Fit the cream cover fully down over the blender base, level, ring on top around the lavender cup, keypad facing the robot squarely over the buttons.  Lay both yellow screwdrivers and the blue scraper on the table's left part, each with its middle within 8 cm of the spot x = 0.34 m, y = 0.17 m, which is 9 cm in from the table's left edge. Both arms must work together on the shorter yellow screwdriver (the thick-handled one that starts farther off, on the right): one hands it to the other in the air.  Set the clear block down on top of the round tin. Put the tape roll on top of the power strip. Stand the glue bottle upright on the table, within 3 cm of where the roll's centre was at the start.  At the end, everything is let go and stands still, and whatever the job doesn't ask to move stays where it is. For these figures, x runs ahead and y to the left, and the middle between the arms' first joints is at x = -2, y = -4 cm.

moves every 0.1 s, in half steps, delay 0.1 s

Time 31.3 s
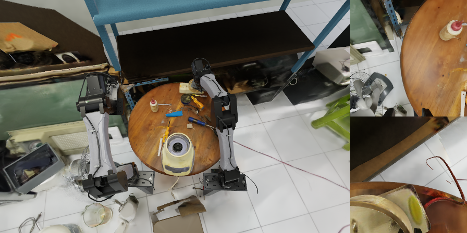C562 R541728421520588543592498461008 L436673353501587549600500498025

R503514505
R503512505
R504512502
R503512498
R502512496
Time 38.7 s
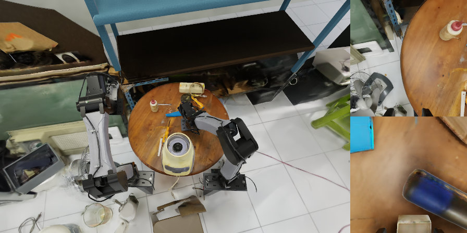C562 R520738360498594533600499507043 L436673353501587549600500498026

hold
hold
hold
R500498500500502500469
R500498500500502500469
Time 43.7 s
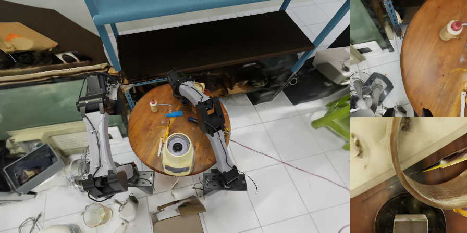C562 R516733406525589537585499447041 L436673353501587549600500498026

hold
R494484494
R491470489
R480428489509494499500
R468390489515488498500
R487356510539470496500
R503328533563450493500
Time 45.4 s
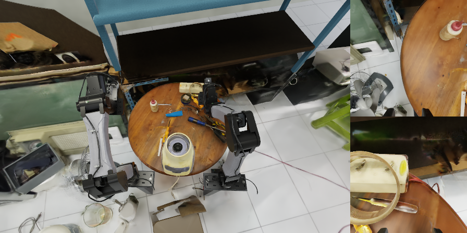C562 R545721403506563577600492499041 L436673353501587549600500498026

R480460505517488506500
R480458505517490506500
R481460504517490506500
R480462502515490505500
R484464505515492505500
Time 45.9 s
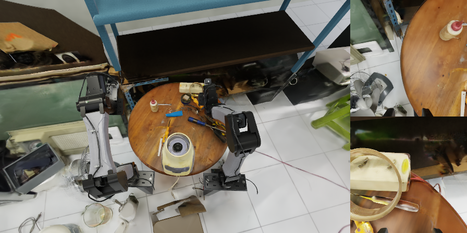C562 R544719403504561579600493501041 L436673353501587549600500498026

R490476506511496503500
R493490504505498501500
R496502500
R497504499
R496506498
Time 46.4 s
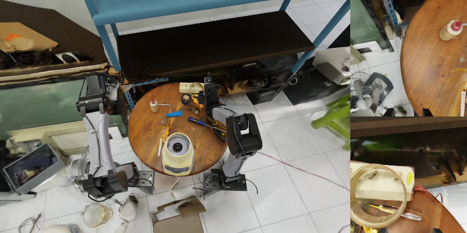C562 R543716404501556583600494502041 L436673353501587549600500498026

R498506497
R498506497
R497504499
R497504499
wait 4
R499506519502498503493
R495508540508494507493
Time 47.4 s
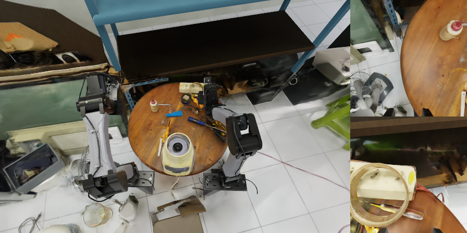C562 R542716404500556583600495503036 L436673353501587549600500498026

R497526562508494507500
R501540581507496508500
R504538583505498504500
R510530580505502501500
R508520562
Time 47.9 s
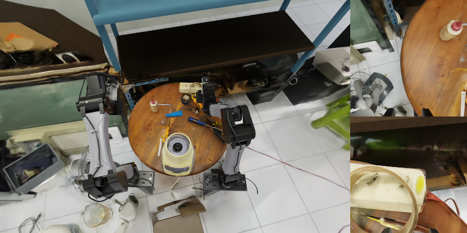C562 R541726414497557582600497505034 L436673353501587549600500498026

R508516549503502501500
R510510533
R511502526
R511502519
R513502518
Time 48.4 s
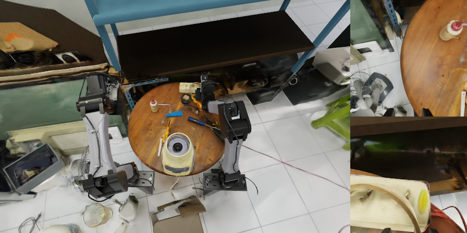C562 R540727418497557582600497505034 L436673353501587549600500498026

R513502518
R513502518
R510504513
R506506506
R499504503
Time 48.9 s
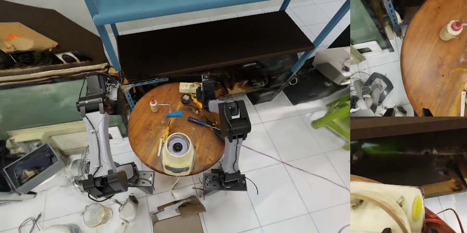C562 R542728420498556583600497504034 L436673353501587549600500498026

hold
hold
hold
hold
hold
R500500500500500500465
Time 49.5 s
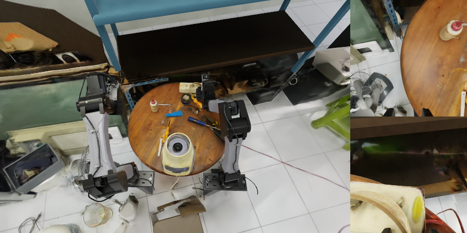C562 R542728420498556583600497505024 L436673353501587549600500498026

R502500499500500500466
R500500500500500500486
R500500500500500500493
R502500499500500500493
R502500499500500500493
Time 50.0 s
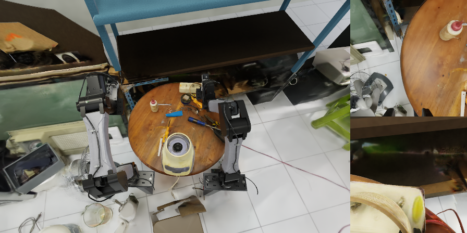C562 R542728420498556582600497505007 L436673353501587549600500498026

R501486502491500501493
R500472504482500501493
R501480502455500503493
R501498490431500505493
R502516487419500503493
R503546477410502501493
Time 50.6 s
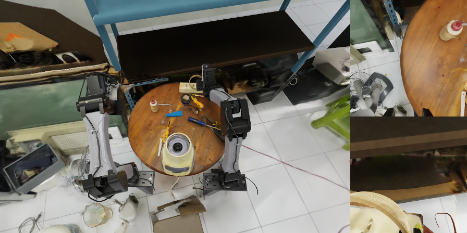C562 R541715430496566575600499507007 L436673353501587549600500498026

R503578466416502498493
R504588459425502498493
R504582451445504497493
R507566457464506498493
R507546457476506498493
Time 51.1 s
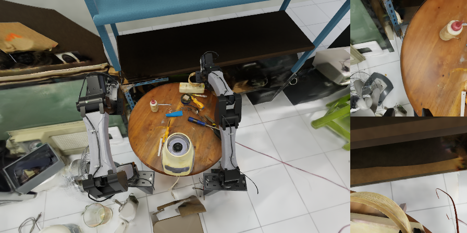C562 R541724433496585552600499508007 L436673353501587549600500498026

R505528469484506500493
R504524472486506499493
R504526472486506499493
R504524472486506499493
R504524472486506499493
R504524475487504501493
